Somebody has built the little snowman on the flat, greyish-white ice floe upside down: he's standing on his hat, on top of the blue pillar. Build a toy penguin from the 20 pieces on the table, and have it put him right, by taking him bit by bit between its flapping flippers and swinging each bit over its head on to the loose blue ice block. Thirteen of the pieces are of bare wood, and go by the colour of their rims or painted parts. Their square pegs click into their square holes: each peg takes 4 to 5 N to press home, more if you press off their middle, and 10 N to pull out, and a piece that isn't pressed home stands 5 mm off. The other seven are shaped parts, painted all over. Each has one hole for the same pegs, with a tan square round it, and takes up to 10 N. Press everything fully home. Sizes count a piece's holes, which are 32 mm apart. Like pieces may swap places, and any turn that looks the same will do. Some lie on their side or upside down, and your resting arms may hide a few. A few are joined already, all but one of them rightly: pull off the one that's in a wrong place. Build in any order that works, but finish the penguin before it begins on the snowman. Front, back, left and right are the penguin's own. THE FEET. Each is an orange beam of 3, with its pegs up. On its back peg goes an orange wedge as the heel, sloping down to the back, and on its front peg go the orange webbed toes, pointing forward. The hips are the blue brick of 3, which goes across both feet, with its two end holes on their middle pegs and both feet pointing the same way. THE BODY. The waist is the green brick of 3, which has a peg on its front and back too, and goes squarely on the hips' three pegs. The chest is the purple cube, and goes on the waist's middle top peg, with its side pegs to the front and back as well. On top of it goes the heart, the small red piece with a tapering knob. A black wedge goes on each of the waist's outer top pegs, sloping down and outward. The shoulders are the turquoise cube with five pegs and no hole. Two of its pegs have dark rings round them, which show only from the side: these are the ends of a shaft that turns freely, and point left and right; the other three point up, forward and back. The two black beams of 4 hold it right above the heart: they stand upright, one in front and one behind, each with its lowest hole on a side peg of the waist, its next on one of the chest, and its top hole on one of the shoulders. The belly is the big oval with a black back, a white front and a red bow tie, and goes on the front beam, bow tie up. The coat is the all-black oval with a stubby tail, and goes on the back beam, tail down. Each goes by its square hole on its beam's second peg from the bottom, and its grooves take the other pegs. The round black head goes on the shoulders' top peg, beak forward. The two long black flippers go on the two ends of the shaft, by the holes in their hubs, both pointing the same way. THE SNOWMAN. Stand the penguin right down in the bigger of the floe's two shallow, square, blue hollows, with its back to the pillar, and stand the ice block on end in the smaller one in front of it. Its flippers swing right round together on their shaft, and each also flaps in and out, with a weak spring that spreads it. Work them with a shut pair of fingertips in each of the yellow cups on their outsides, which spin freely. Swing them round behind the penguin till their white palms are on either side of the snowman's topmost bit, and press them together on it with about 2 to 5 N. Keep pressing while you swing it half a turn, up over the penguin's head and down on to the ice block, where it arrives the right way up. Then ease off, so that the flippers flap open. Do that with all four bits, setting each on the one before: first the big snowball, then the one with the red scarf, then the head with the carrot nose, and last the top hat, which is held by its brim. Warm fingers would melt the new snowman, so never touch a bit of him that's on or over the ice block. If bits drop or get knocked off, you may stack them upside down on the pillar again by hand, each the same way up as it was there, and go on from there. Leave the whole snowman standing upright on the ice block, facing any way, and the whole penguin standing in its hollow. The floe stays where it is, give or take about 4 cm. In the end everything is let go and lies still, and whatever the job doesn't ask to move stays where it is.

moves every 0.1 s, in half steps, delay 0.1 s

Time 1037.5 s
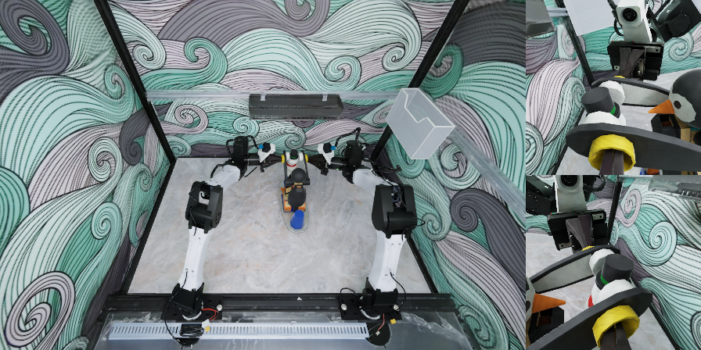C548 R546663419406512532529479593000 L519665419599509515512524404000

R518500506 L481506509491494502500
R517500504 L481504509491494502500
R517500504 L481506509491494502500
R517500504 L481504509491494502500
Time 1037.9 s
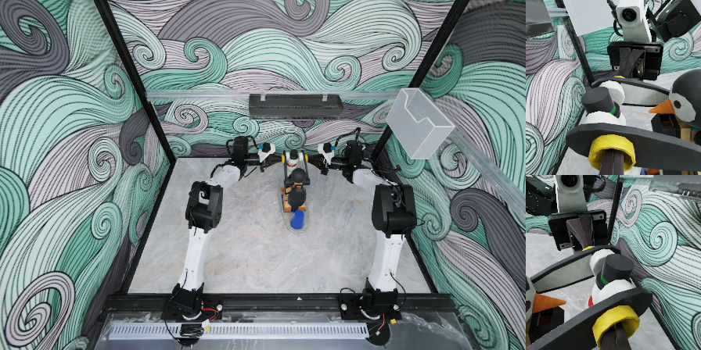C548 R546663419406511531528479594000 L519665419599509515512524404000

R517500504 L481506509491494502500
R517500504 L481504509491494502500
R517500504 L481506509491494502500
R517502504 L481506509491494502500
R514500504 L481504509491494502500
R514500507 L481504509493494504500
R512500505 L479504510493494504500
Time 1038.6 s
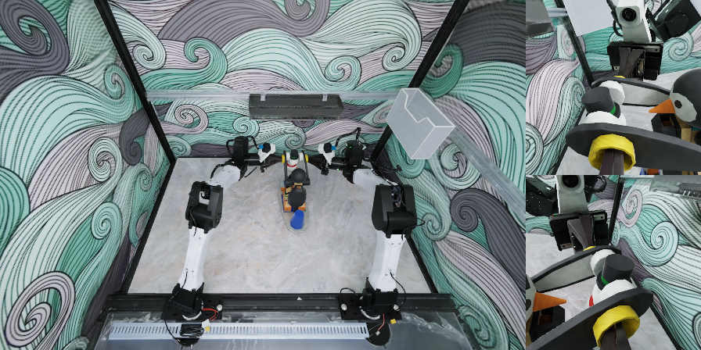C548 R547663419405511530528479594000 L519665418599509514512524404000

R514500507 L479504510491494502500
R512500505 L479504510491494502500
R514500507 L479504510491494502500
R514500507 L481504509493494501500
R512500505 L479504510493494501500
R512500505 L479504510493494501500
R514500507 L479504510491494502500
R514500507 L479504510491494502500
R514500507 L479504510493494501500
R514500507 L479504510491494502500
R514500507 L479504510491494502500
R512500505 L479504510491494502500
R510500505 L479502510494494502500
R507498505 L479502510494494502500
R505498503 L479500510496494501500
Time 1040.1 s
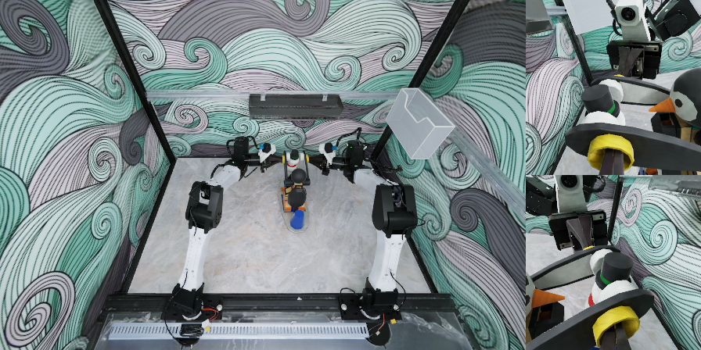C548 R548664419406512531528480594000 L519666418599510514512523403000

R504498505 L479500510496494501500
R503496503 L479500510496494501500
R504496505 L479498510496494501500
R504496505 L479498510496494501500
R504496505 L479498510496494501500
R504496505 L479498510496494501500
R504496505 L479498510497494500500
R503496503 L481498509
R503496503 L487496506
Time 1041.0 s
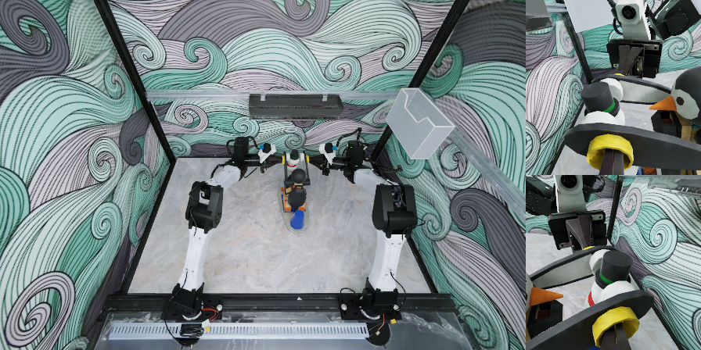C548 R548664419406512531528481594000 L519667418598510515512522403000

R503496503 L487492506
R503496503 L488488508
R503496503 L488488508
R503496503 L488488508
R501496502 L488488508
R500496503 L488488508
R500496503 L490490506
R501496502 L490490506
R503496503 L490490506
R505496503 L484488506
R508494503 L481488506502498499500
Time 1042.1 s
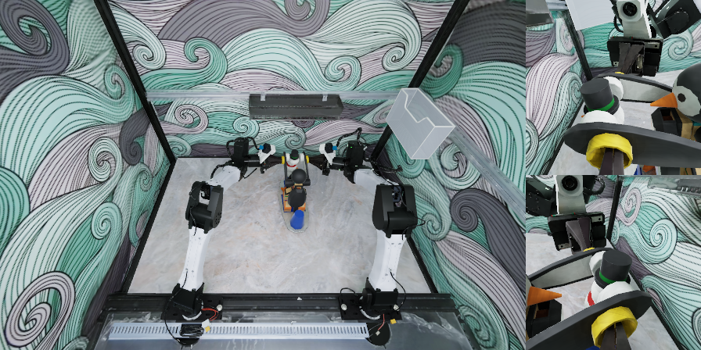C548 R548664419406512531528481594000 L519667418598511515512520403000

R510494502 L480488504502500499500
R510494499 L482486500502504499500
R511494498501500502500 L483486496
R509494495 L483484493502508499500
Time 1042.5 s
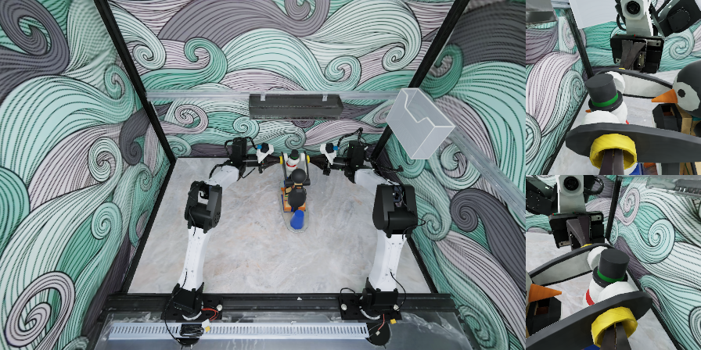C548 R549664420406512532529480593000 L516668419598511515513519403000

R509492492500496503500 L484482490503508497500
R506492489501494504500 L485480489503510497500
R507494486501494504500 L487480488505510496500
R507494486501492504500 L487478485505512496500
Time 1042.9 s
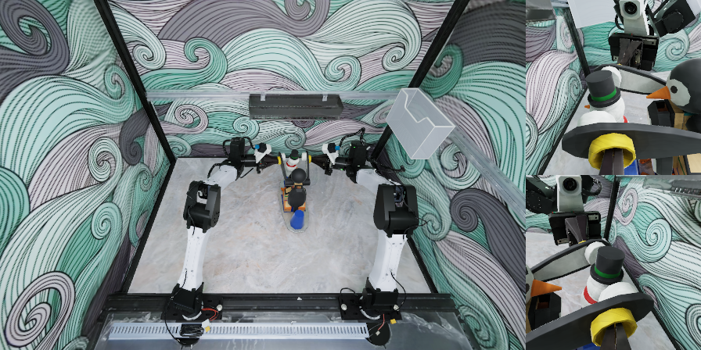C548 R551664420406511532529479593000 L514668418599511513511517402000

R507496483498492504500 L487478485505512496500
R507498483497492505500 L486478483505512496500
R504500486497494503500 L490480485505510496500
R500500487497494503500 L494480487506508498500
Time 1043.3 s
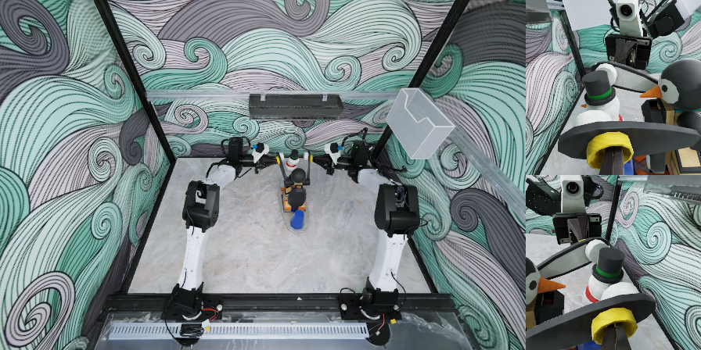C548 R553663419405510531528479594000 L513668417599510510508516402000

R498502489 L496480490506506498500
R499502490 L496482493506506498500
R498504491 L496482493506506498500
R498504491 L496482493506504498500
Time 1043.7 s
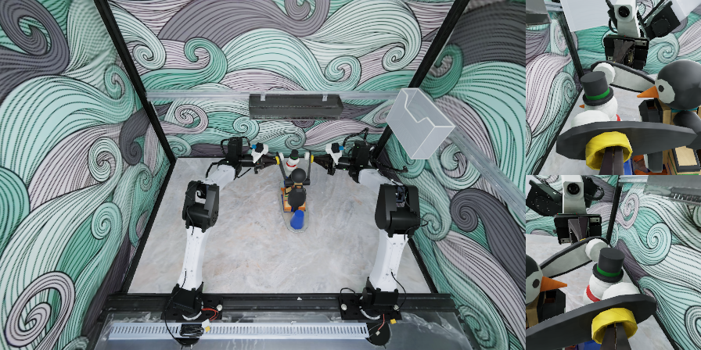C548 R553663419405509530528479594000 L513667417599509508507516402000

R498504491 L498482494507504499500
R498504491 L498482494507504499500
R498504491 L498482494507504499500
R498504491 L498480494506504498500
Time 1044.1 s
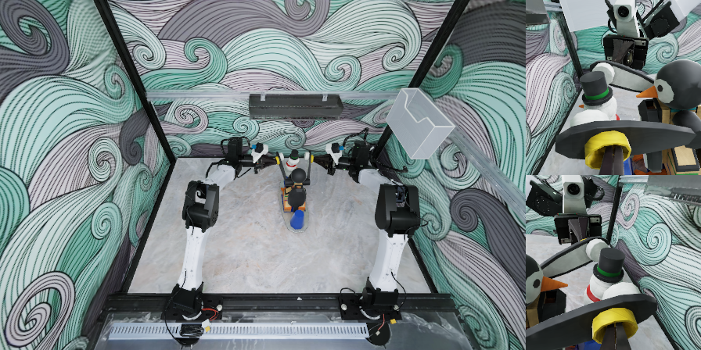C548 R553663419405509530528479594000 L512667417599509508506516401000

R498504491 L498480494506504498500
R498504491 L498480494506504498500
R499504493 L498480494506504498500
R499504493 L498480494506504498500
R499502496 L496480495506504498500
